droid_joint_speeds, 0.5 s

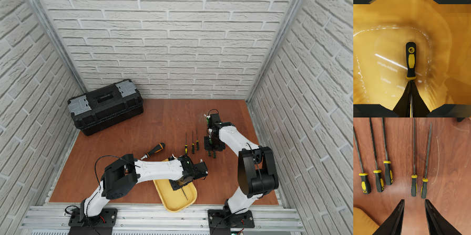R joints 11 95 64 -49 2 11, 321 -249 66, 16 0 -99, -1 -100 0, 39. L joints -72 127 95 -61 -11 -99, 158 -74 16, 15 10 -98, 46 -89 -2, 3. Camera -112 -55 888, 62 -1 -79, 1 -100 1

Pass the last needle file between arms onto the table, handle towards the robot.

[0.02, -0.03, -0.02, 0.02, 0.02, 0.04, 0.56, 0.00, -0.09, 0.22, -0.44, 0.04, -0.01, 1.00]
